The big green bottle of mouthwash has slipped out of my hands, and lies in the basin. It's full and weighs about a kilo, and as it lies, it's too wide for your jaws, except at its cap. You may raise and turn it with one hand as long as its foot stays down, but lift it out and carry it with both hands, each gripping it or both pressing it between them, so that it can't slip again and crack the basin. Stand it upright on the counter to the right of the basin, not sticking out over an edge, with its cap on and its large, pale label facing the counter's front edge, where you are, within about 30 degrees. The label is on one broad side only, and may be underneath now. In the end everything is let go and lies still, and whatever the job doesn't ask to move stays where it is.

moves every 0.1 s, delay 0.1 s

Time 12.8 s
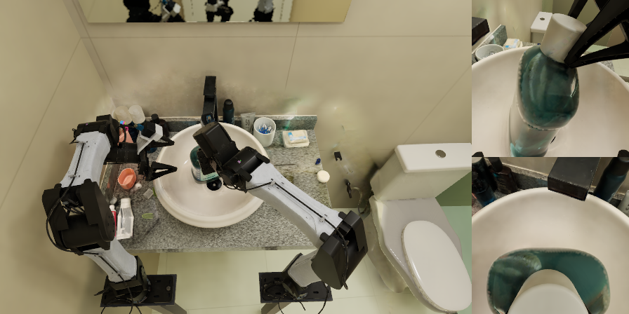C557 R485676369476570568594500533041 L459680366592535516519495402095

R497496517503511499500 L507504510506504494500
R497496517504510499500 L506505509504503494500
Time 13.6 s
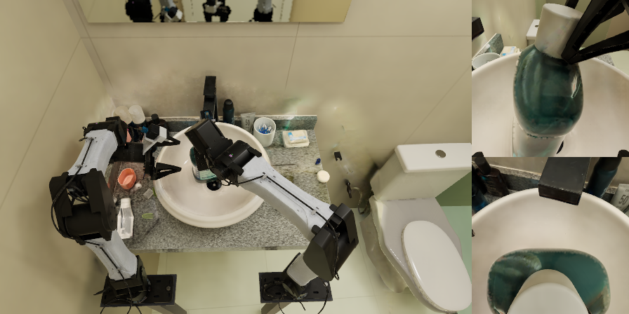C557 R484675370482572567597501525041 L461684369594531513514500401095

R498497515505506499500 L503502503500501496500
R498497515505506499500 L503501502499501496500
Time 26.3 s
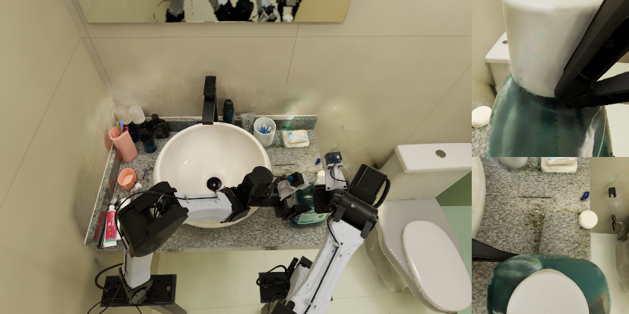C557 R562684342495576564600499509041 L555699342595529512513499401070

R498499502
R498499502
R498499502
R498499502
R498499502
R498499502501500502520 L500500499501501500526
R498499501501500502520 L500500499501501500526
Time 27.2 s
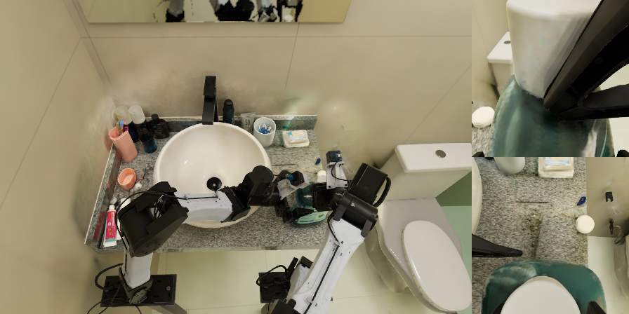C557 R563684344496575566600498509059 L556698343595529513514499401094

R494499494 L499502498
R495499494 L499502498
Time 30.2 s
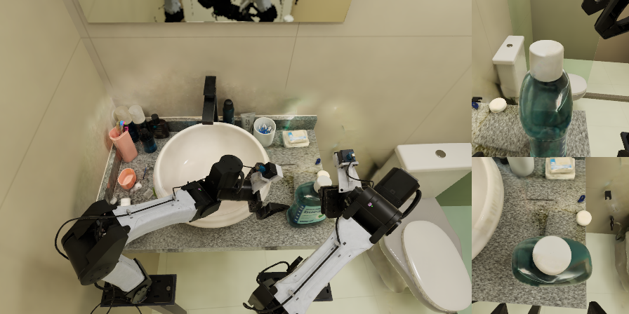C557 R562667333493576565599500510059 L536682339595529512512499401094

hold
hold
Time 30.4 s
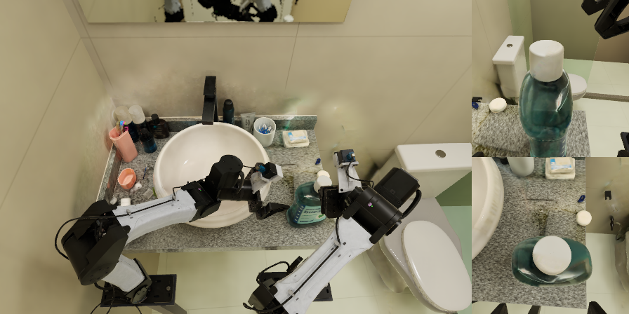C557 R562667333493576565599500510059 L536682339595529512512499401094

done
